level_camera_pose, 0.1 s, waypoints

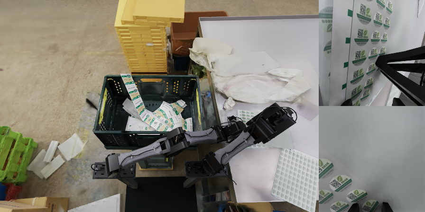R 542 987 355, 0 100 0, 67 1 -75, 27. L 478 973 336, 84 54 11, 53 -84 6, 45. Camera 1008, -1 88 48, 100 1 0
R636747339500600500567501425027 L620743334584554511553416506045

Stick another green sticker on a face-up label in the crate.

R635748338500600500566500425018 L618746334582556510556417507045
